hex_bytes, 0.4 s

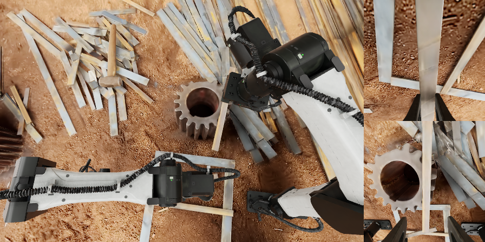R 119 477 211, -12 97 19, 96 16 -25, 54. L -66 626 -11, -6 100 -1, 14 0 -99, 19. Camera 727, -6 95 30, 100 6 0

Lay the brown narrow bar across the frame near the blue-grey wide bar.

7F68137FB7EE7E48106D794B807A778227FB983FFF
